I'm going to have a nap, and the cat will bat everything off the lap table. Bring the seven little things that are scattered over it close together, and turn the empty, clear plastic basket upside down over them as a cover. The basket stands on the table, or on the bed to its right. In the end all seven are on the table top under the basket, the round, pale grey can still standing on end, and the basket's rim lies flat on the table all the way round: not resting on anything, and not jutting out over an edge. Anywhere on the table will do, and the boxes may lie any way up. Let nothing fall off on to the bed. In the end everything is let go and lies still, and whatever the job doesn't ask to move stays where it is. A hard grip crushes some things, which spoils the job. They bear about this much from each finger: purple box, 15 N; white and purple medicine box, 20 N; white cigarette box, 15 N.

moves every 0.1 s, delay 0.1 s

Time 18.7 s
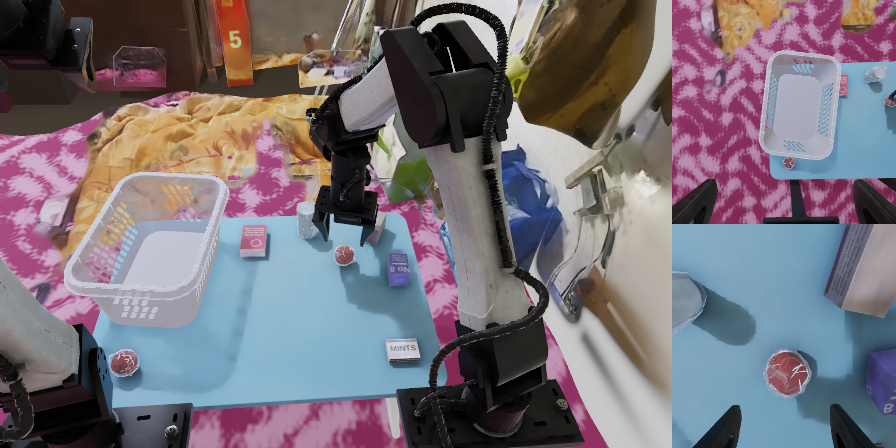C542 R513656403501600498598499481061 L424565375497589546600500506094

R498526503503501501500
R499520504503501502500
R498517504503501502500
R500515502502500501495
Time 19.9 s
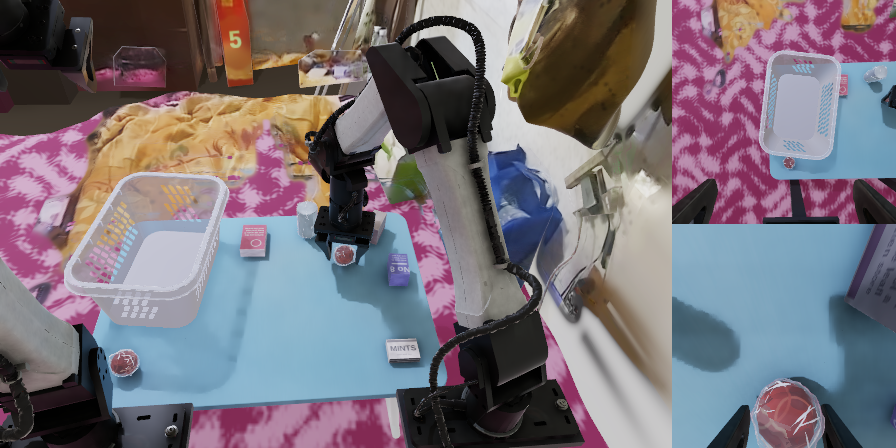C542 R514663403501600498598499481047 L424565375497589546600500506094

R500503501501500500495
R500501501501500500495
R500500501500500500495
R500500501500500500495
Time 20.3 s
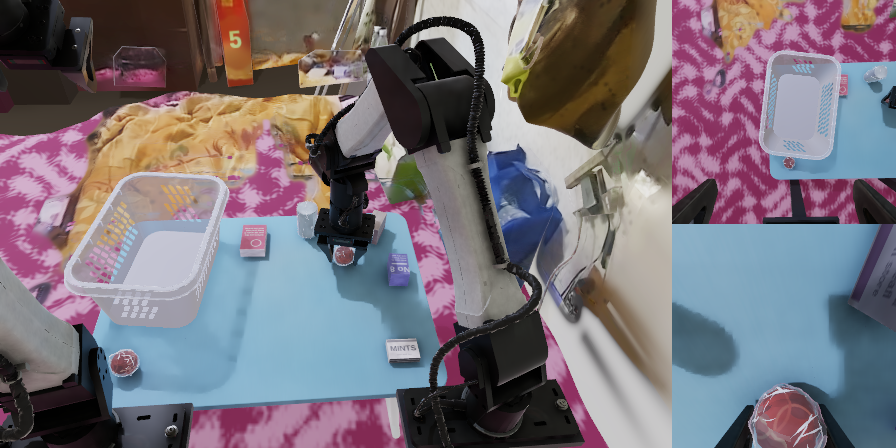C542 R514664403501600499598499481041 L424565375497589546600500506094

R500500500500500500495
R500500500500500500495
R500499500500500500495
R500499500500500500495
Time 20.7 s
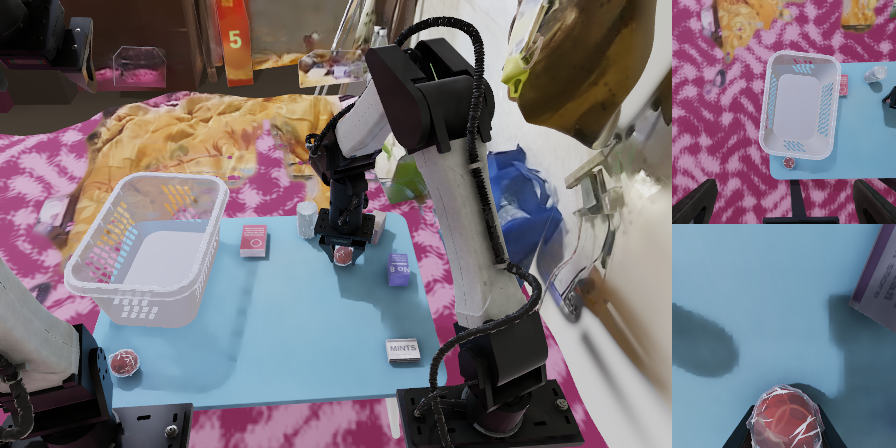C542 R514664403501600499598499481035 L424565375497589546600500506094

R500499500500500500495
R500499500500500500495
R500499500500500500495
R500499500500500500495
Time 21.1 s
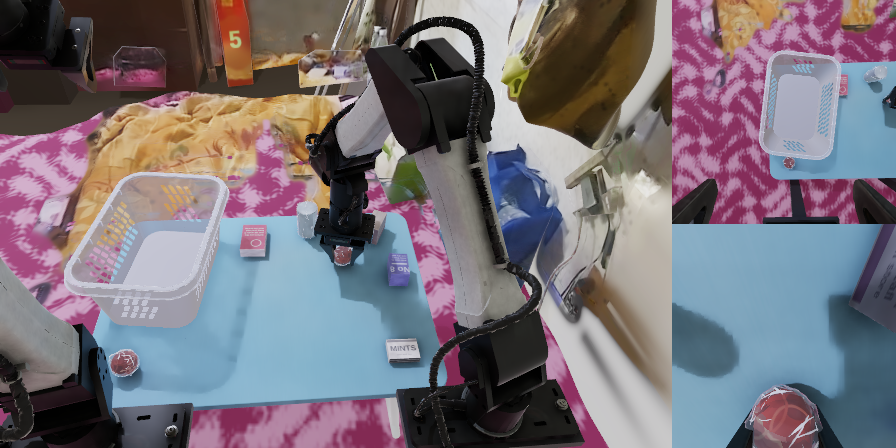C542 R514664403501600499598499481032 L424565375497589546600500506094

R501490499498500499509 L494505497505488502500
R501481497497499499500 L488510493510476505500
R495468486498497499500 L489527478514468506500
R489456477499495500500 L491533468517464508500
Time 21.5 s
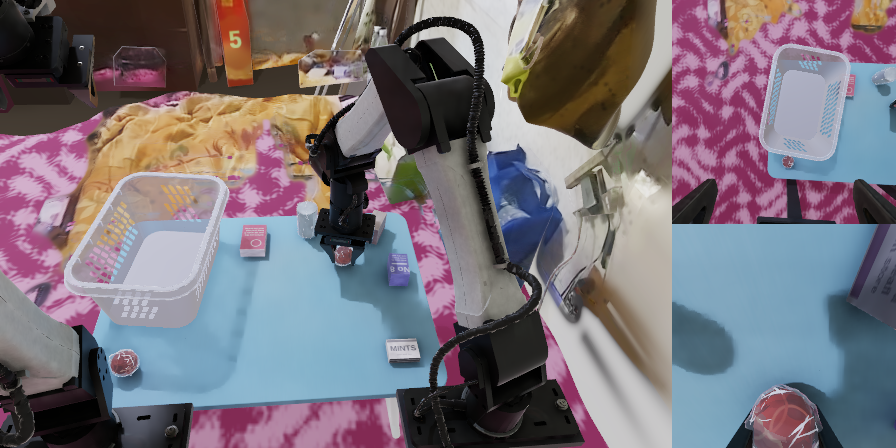C542 R514664402502600496598498481032 L424572371489588545598502520094

R479451466502492501500 L492544462518462508500
R474452458504490503500 L490549464519461508500
R477468458504490502500 L490556470519461507495
R483483461502491502500 L490559474520461507495
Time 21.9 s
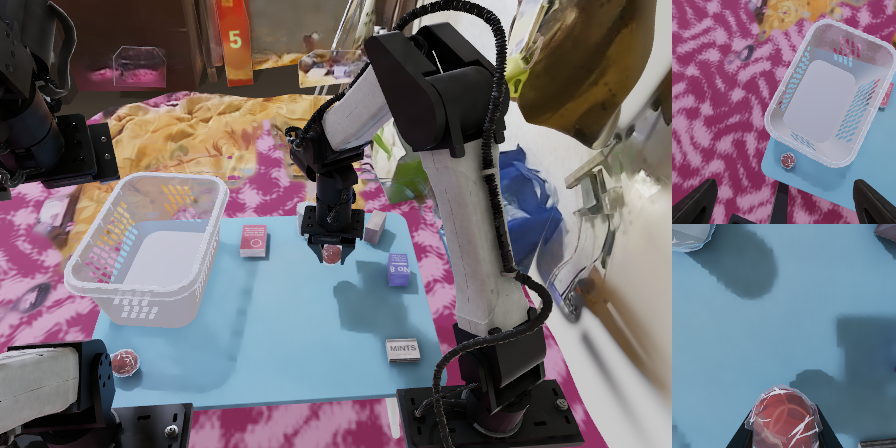C542 R506653390501600499600499493032 L426594354469583547588506547092

R491496474501494501500 L493560485523462505495
R496502486501496501500 L496561493526462503495
R496497499503499502500 L499564503528461499495
R495493504504500503500 L503567509530460496495
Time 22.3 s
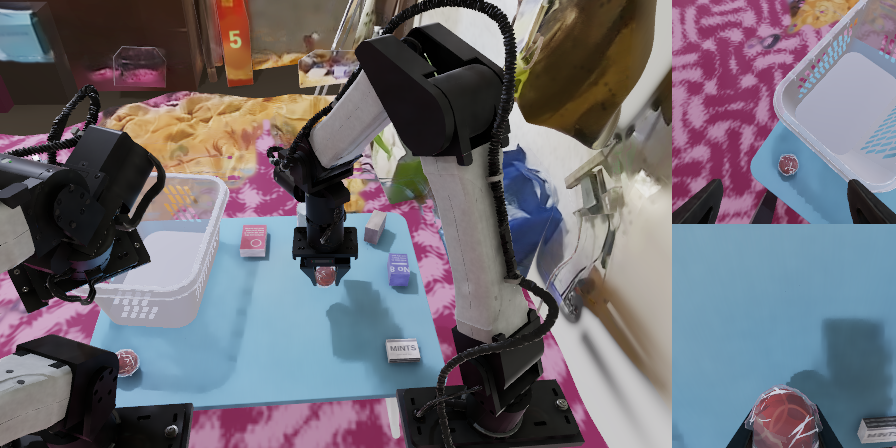C542 R505655381503600496600497499032 L429620348453576545572503569084

R495492504503500503500 L501564511526463497495
R496492503503500502500 L501560512523468499495
R496492503503500502500 L496543508515477503495
R496492503503500502500 L494532502507485507495
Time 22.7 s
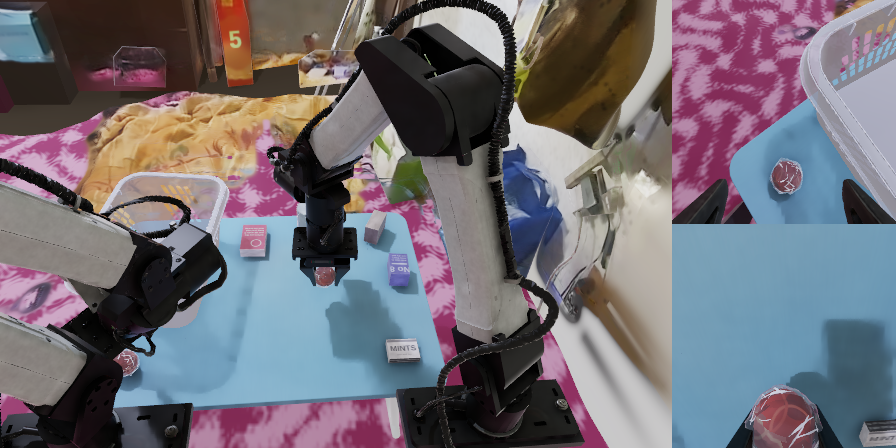C542 R505655381503600497600497499032 L428644345438572531548505587077

R497492503502500502500 L495514503507492505495
R497492503 L496502504507496504495
R497493503 L498494507508498503495
R498496502 L496493504505499504495
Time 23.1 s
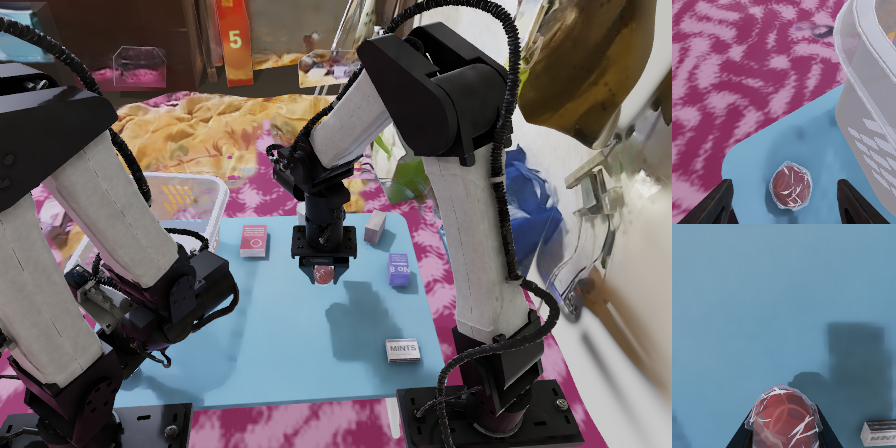C542 R504654382501600498600499499032 L428649345435571528542502591070

L495493502503500505495
L494493501502501506495
L495493500501501505495
L496495499500501504500
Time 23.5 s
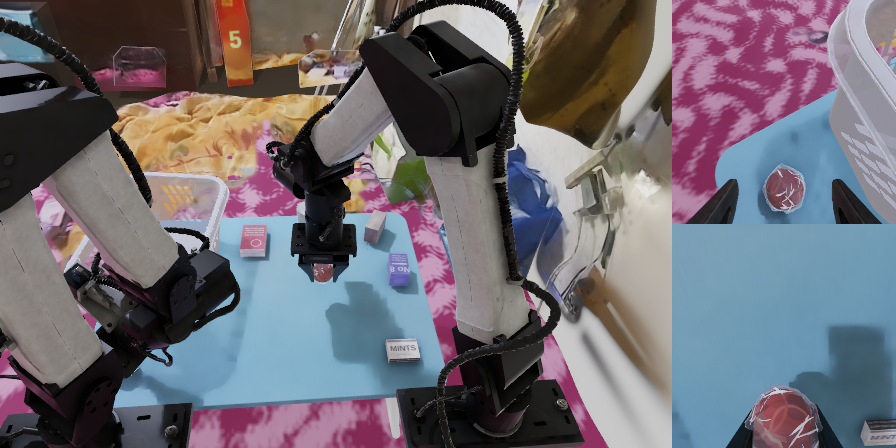C542 R504653382501600499600499499032 L428648346434568531542499591063

L496497498
L497498497
L498499497
L498500497
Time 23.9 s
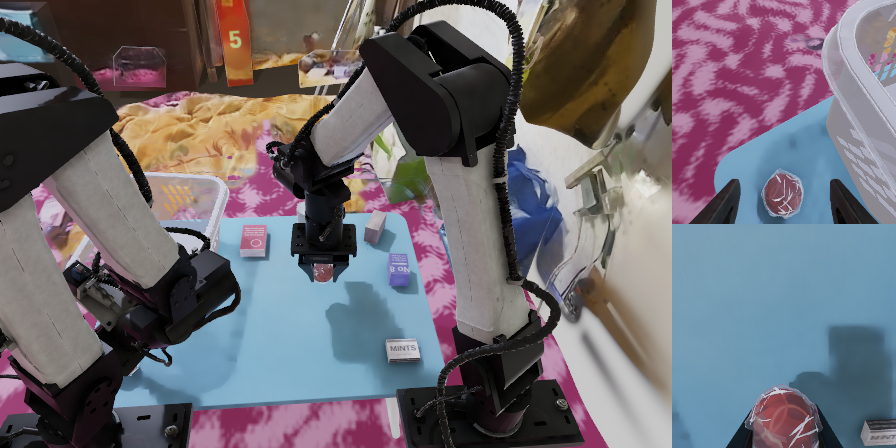C542 R504653382501600499600499499032 L427647347433567531542500591062

L499500498
hold
hold
hold
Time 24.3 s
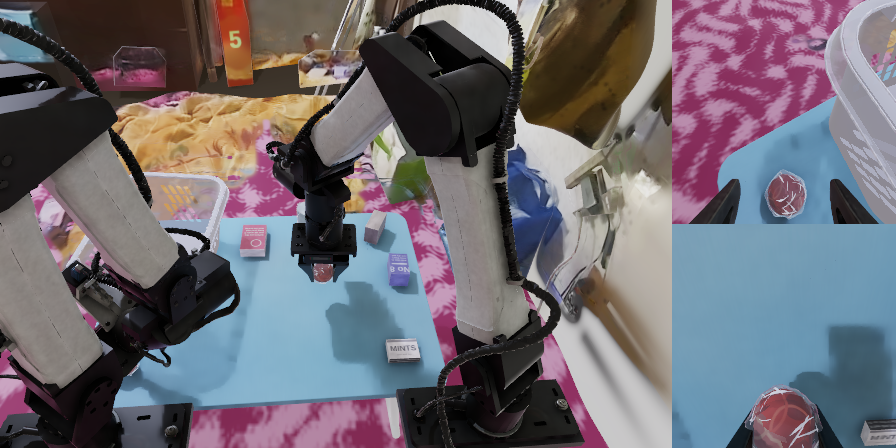C542 R504653382501600499600499499032 L427647346432567531542501591062

hold
R499508502502500501500 L509512500503498497500
R498516503503499502500 L517523501507497493500
R499522501502500502500 L517532503506498494500
R502527497 L515534509506499494500
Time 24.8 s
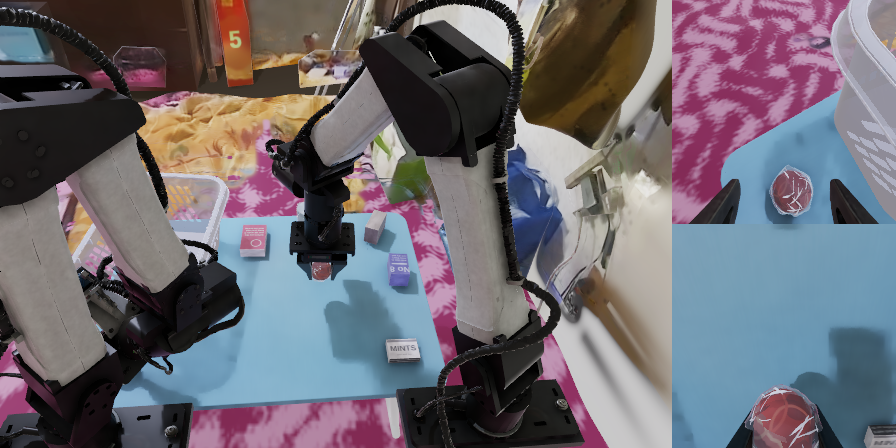C542 R503654384499600502600501499032 L428651344431566531543503590062

R505529494498499499500 L510531510505499494500
R506531492497499498500 L509528512505500494500
R507528492497500497500 L508523511505500494500
R507526491497500497500 L506520509503499495500
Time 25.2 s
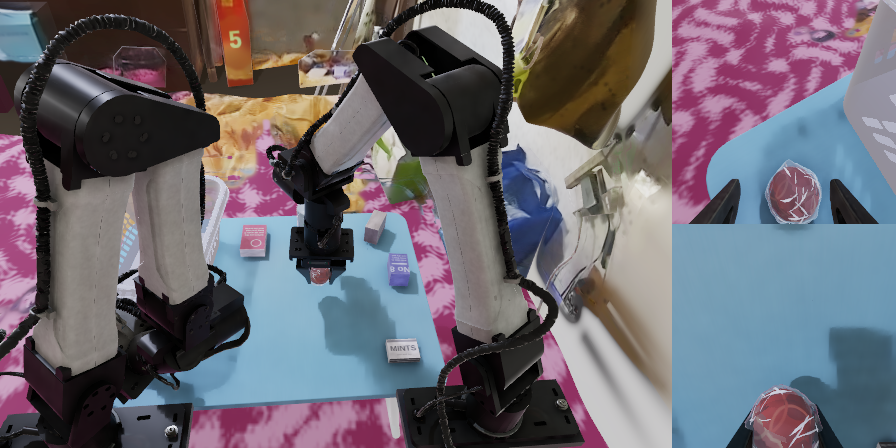C542 R503658384499600502600501499032 L429659345431566531544503590062

R508523491497499497500 L503516505502499496495
R509522489496500497500 L501514502500498498495
R509520489496499497518 L502511502500499498495
R509519489496499497518 L503508502500499498495
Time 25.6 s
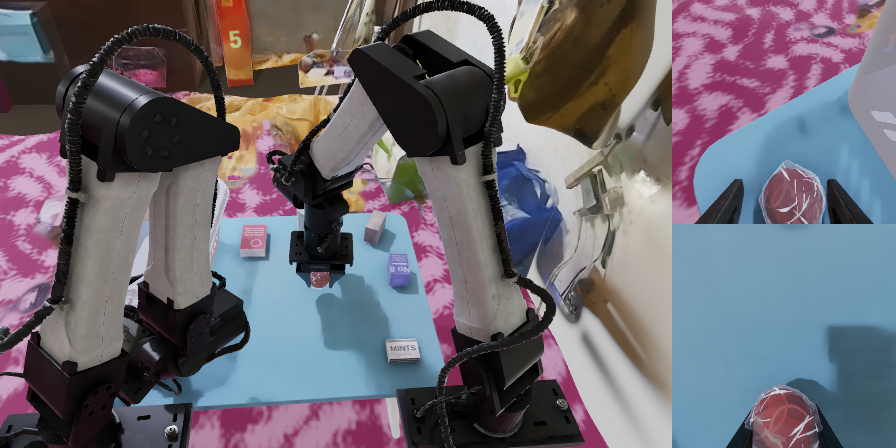C542 R503660384499600502600501499040 L428662344431566531543503590056

R508518489497499497511 L503506504501499497495
R508518490497500497500 L503506503501499497495
R508518490497500497500 L503506503501499497495
R507514491497500498500 L503506503501499497495
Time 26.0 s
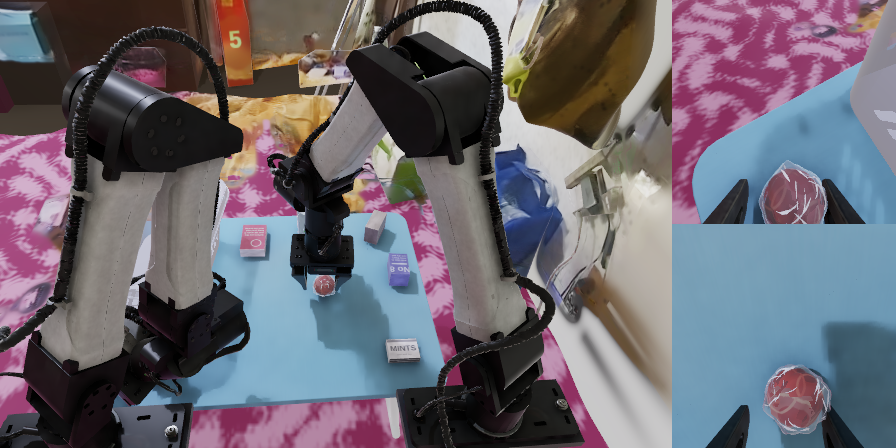C542 R504662382500600500600500499050 L428662345431566531543502590049

R503507495 L502505502500499498495
L502504501500499498495
L502503500500500498495
L502502499499500499495
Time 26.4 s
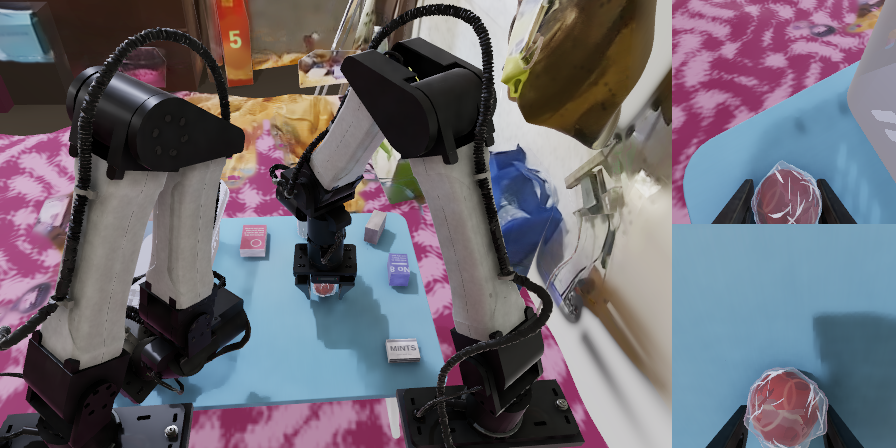C542 R505664381501600499600499499050 L429663346432566531542501591042

L501502498499500499495
L500501498499500500495
L500500498499500500495
L500500499500500500495
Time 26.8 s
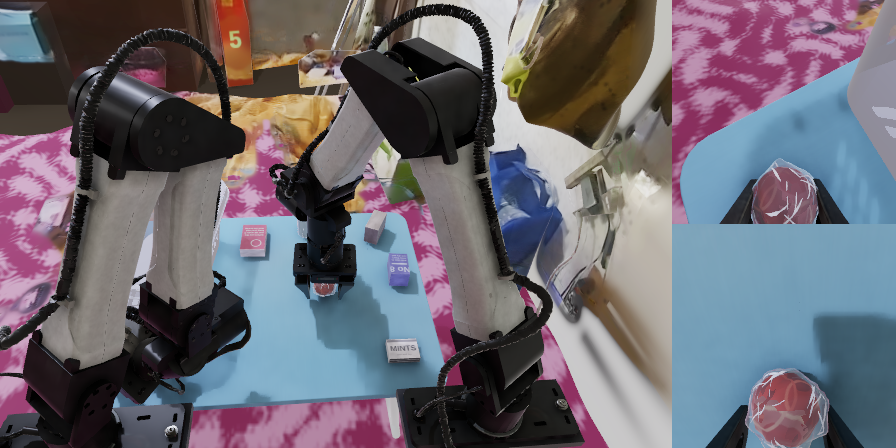C542 R505664381501600499600499499050 L429663346432567531542501591035

L500500499500500500495
L499500499500500500495
L499500499500500500495
L499500499500500500495
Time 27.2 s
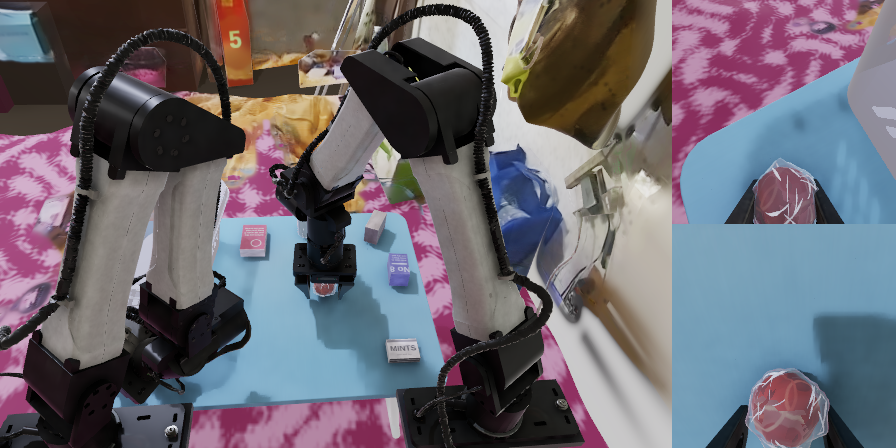C542 R505664381501600499600499499050 L429664346432567531542501591032

L500500500500500500509
R503489497497499497500 L496488490494501502500
R505478494494499495500 L492477480488502504500
R505457495495498496500 L505464475485512503500
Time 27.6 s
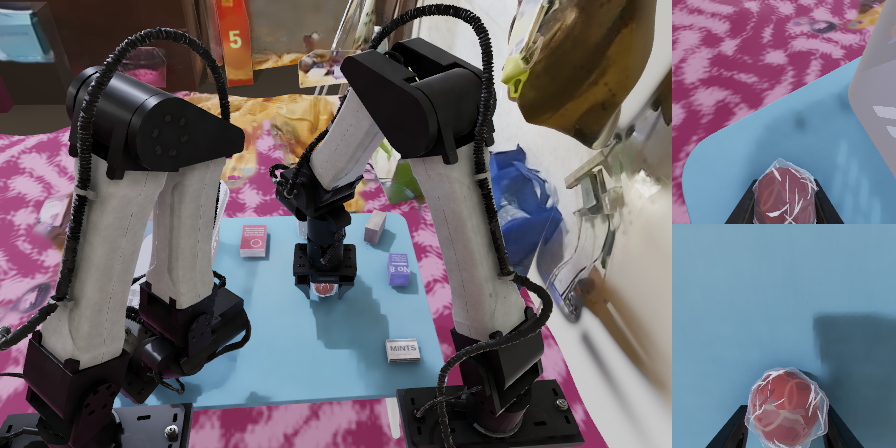C542 R505663381502600497600498499050 L429662345433568530542501591032

R503439497498497499500 L517456469483522502500
R515436489502495502524 L541462475482535500500
R527440482506494504524 L554470483482540500500
R545463467505493503513 L568479499484542498500
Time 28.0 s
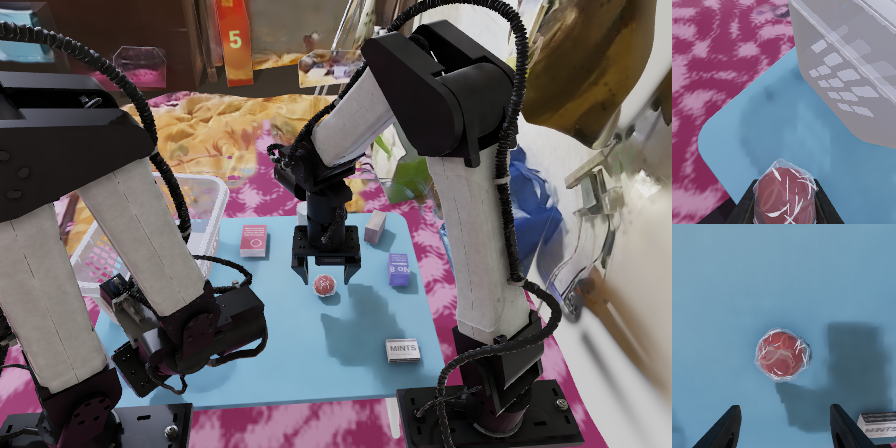C542 R506648379500600500600500501073 L445650342452575545572505570032

R557483457502493501500 L581484516488544494500
R558499459501494500500 L581489530491544492500
R551504466504494502500 L580492539493545491500
R538511478507494504500 L568499542496538490500
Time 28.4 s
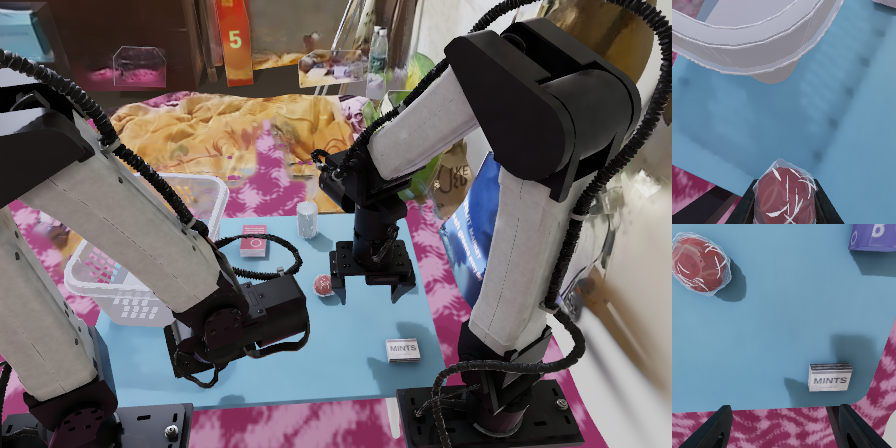C542 R526647361502600496600498504074 L467648348477584550594506534032

R530516486508495505500 L557504543498533490500
R519519493506497503500 L533511529498522494500
R512519496503498501500 L517514519499513496500
R503510504504498502500 L514506513501507496500
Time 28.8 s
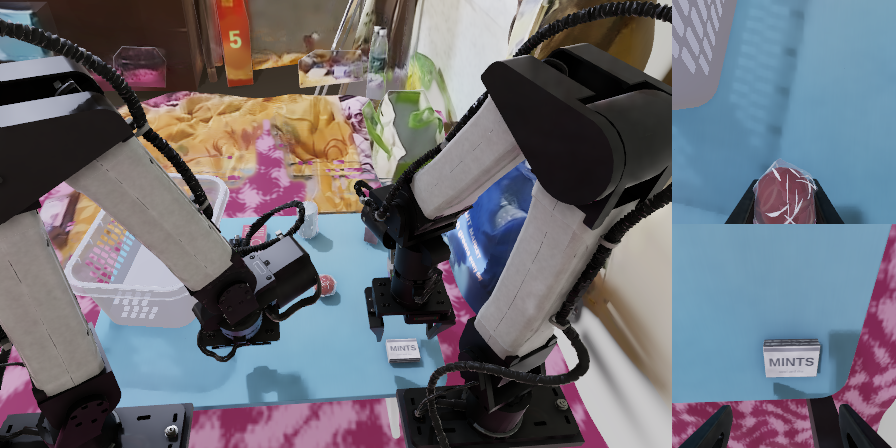C542 R536654352502600496600498506074 L475653356490588547599506512032

R501505507504498502500 L512501509502504496500
R500501507504499502500 L511497508503503495500
R501500506503499501500 L510496508503502495500
R501499505 L509496507503501496500
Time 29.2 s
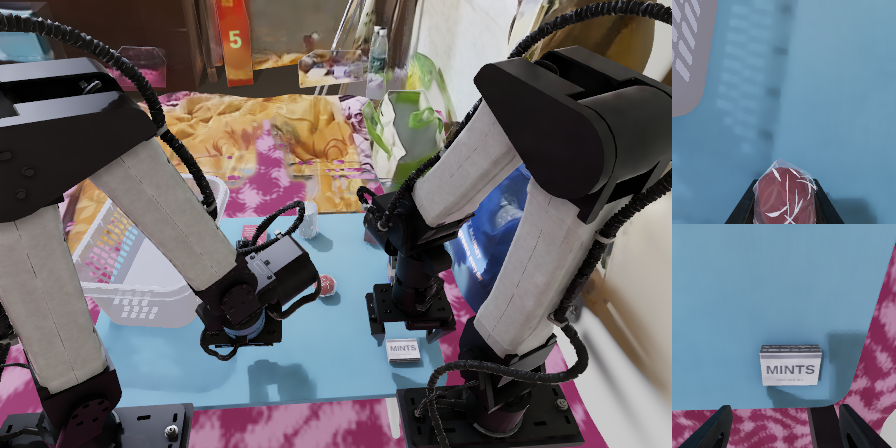C542 R536655353501600498600499506074 L476653356491588547599505509032

R501499504 L507497506503501496500
R501499503 L506497505502500497500
R501499502 L504497504
L502498502
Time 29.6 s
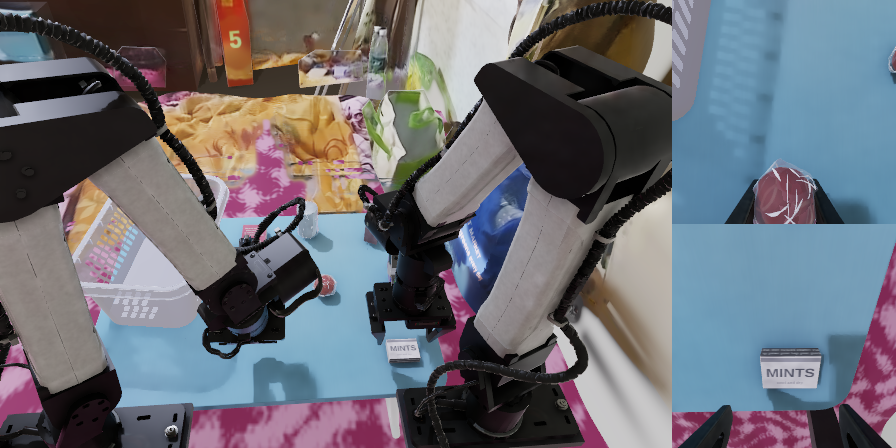C542 R536655354501600498600499506074 L477653357494587548600502509032

L502498501
R500499502 L502499501
R500499502 L502499501
R500499502 L501499501
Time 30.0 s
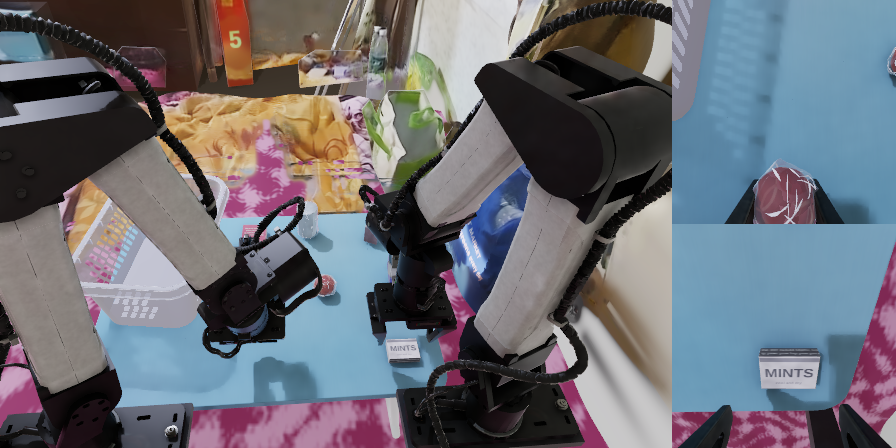C542 R536655354501600498600499507074 L477653357494587548600502509032

R499499501
hold
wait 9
R499507505502500501500 L504504503502500497500
R498514510505500502500 L507509505504500495500
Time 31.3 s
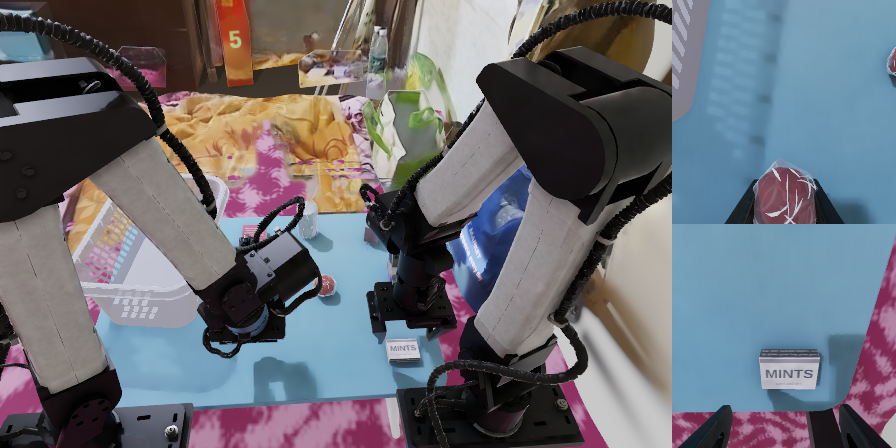C542 R536655354500600499600500507074 L478653358495587549600501509032

R500519506503500502500 L504516503503500497500
R502521501 L497523497
R503519499499500500500 L493523493
R502516499 L492520493498500502500
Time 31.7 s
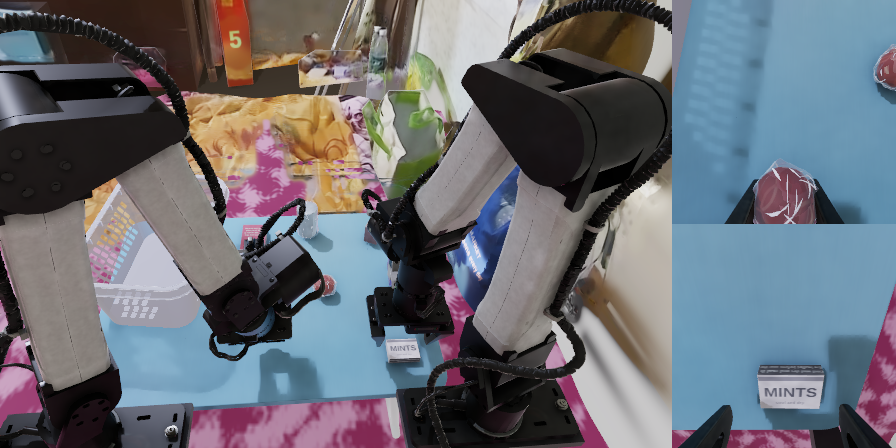C542 R536660355499600502600501506074 L480657359498586551600497509032

R502514499 L493517494
R502513498498499499500 L493516494498500503500
R502512496 L491516493498500503500
R502511496497499499500 L491515492498500503500
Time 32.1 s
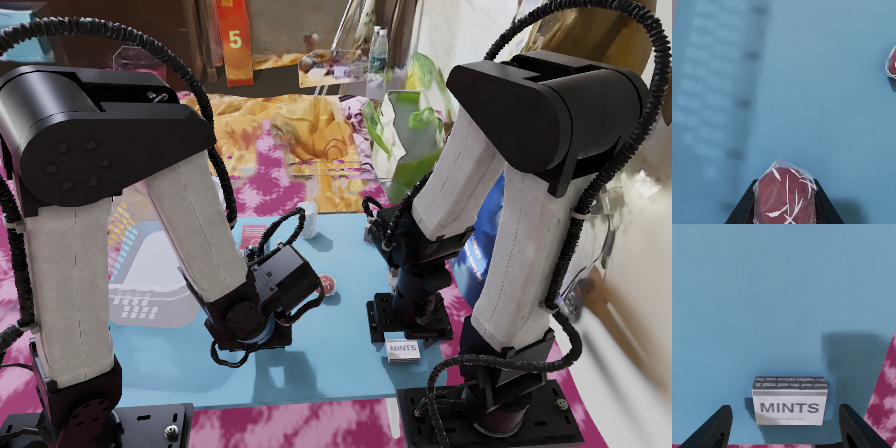C542 R536663355499600502600501505074 L480660359498586551600498509032

R503509495497499499500 L490513491498500503500
R504509493496499498500 L488513490497500504500
R504507492496499498495 L488512490497500505518
R504506493496499498495 L488510490497500504518
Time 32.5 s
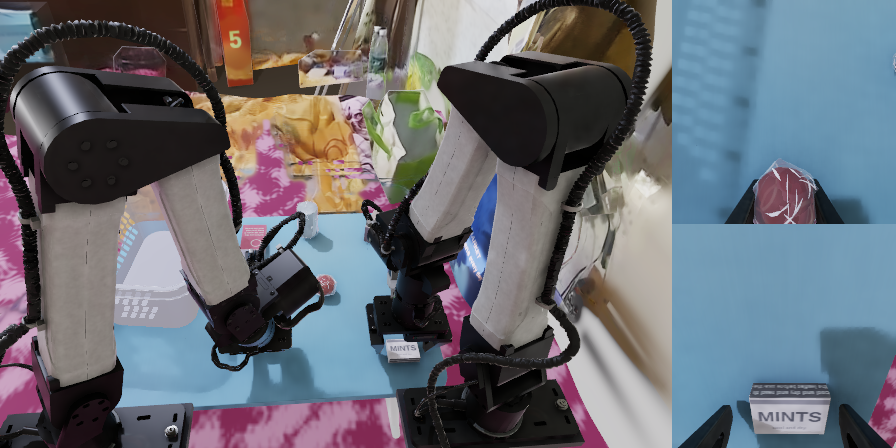C542 R536664355499600501600501505072 L480662359497586551600498509040

R503505494497499499495 L489509491497500504510
R503505494497499499495 L490508491498500504500
R503505494497499499495 L490508491498500504500
R503504495497499499495 L489508491498500504500
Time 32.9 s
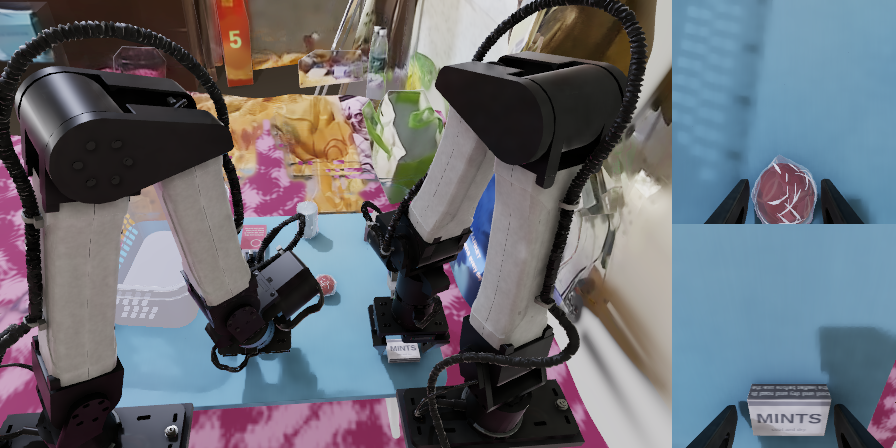C542 R536665354500600500600500506065 L479662359497586550600498509049

R502503496498499499495 L490507493498500503500
R501501498499499500495 L493504495
R500501499500500500495 L497501499
R500500500500500500495
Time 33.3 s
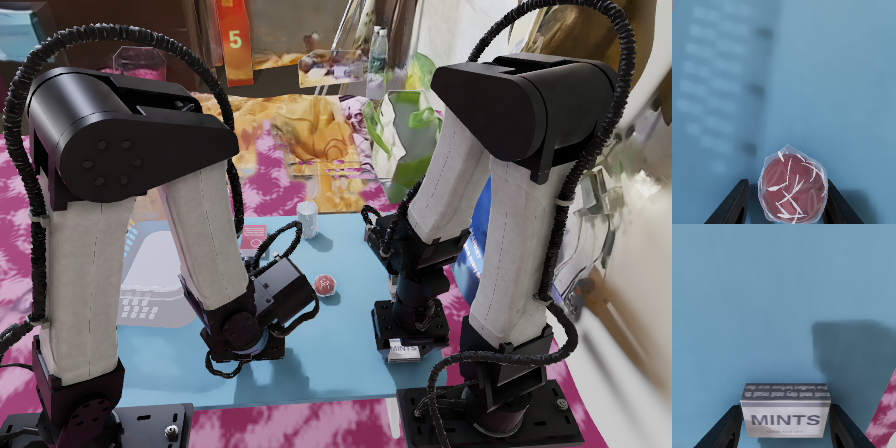C542 R537665353500600499600500507059 L477664357495587549600501509049

R500500500500500500495
R500500500500500500495
R500500500500500500495
R500500500500500500495
